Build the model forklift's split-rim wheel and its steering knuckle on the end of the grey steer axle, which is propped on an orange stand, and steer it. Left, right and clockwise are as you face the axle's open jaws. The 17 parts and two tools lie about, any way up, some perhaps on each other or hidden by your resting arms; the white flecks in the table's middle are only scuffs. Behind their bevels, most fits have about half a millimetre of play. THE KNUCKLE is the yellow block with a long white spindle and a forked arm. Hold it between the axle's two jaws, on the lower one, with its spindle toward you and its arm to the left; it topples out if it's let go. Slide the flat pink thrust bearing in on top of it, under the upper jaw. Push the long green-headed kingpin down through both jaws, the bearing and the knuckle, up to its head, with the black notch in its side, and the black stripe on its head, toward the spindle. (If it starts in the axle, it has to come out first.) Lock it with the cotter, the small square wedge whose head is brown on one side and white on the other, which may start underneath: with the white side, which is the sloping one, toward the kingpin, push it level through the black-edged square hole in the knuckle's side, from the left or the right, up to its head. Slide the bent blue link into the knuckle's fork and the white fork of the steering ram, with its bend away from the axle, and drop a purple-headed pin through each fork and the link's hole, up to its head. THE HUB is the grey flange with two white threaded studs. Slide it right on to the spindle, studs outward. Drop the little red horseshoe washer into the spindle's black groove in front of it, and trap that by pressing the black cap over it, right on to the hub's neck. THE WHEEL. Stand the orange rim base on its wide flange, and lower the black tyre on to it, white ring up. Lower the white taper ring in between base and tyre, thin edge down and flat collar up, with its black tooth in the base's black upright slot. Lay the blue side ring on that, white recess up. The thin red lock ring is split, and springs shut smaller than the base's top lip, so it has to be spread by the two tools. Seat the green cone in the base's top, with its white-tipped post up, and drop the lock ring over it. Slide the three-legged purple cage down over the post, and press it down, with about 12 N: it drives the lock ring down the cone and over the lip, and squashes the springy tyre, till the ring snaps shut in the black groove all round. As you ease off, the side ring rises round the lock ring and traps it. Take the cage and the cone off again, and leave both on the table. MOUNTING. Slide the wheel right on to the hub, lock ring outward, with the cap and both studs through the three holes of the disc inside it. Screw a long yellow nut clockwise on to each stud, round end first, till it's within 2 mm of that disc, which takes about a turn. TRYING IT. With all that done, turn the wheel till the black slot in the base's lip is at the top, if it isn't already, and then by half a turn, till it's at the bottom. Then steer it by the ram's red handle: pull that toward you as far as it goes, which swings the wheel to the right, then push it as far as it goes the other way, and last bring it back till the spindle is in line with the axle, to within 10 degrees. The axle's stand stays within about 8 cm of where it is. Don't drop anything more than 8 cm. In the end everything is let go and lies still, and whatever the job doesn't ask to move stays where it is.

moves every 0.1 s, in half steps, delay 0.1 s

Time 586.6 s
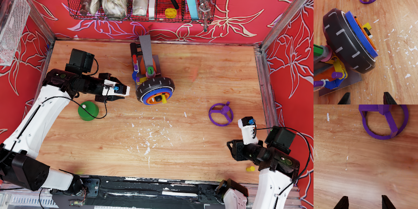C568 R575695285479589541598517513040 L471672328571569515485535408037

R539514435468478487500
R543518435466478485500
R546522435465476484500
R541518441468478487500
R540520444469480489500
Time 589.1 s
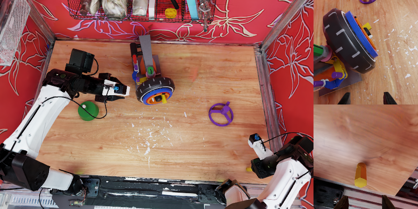C568 R600707264502600499595498531040 L471672328571569515485535408037

R496500501
hold
hold
R501498504
hold
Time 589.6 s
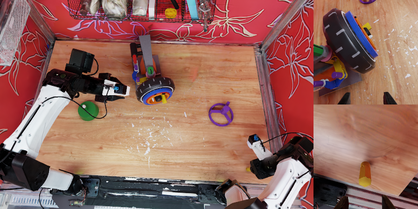C568 R599707263500600498595500531040 L471672328571569515485535408037

hold
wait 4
R501514502
R501528502
R501536502
R501536502
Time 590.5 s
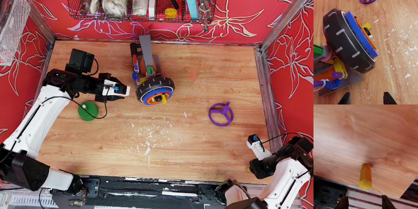C568 R598709263500600498595501531040 L471672328571569515485535408037

R506530505
R508526507
R506524505
R504524505
R502524503
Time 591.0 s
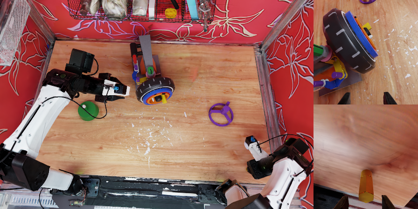C568 R598714263500600498595501531040 L471672328571569515485535408037

R502524503
R504518502
R504512502
R504508502
R501506502
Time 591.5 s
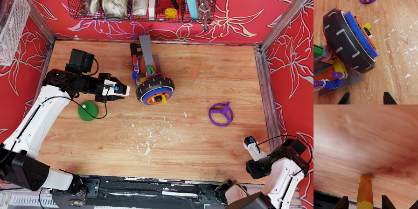C568 R599716263500600498595501531040 L471672328571569515485535408037

R500506500
R500506500
hold
hold
hold
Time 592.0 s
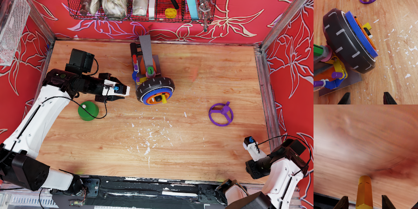C568 R599717263500600498595500531040 L471672328571569515485535408037

R500500500499500498460
R499500498499500498460
R499500498499500498482
R500500497499500498484
R499500498499500498484
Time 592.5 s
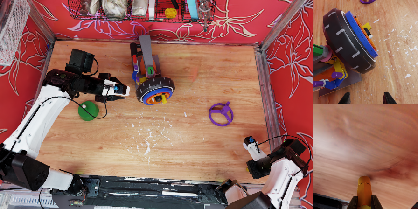C568 R599717264501600499595500531017 L471672328571569515485535408037

R499500498499500498484
hold
hold
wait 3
R494472502502498499490
R488446504505494496490
